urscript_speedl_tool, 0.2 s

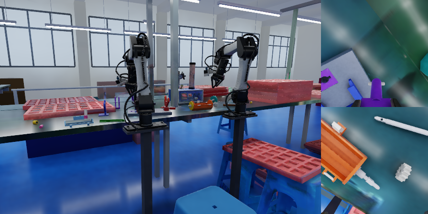R 399 118 1478, -26 95 19, 49 -4 87, 87. L -192 162 1352, -8 96 28, 26 -25 93, 27. Camera 288, 0 18 98, 100 0 0

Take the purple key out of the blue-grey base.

speedl(in_tool([-0.012, 0.007, 0.045, 0.28, 0.04, -0.63]), a=5) # right
rq_move(16) # right
speedl(in_tool([0.033, 0.067, 0.028, -0.43, 0.13, 0.50]), a=5) # left
rq_move(255) # left
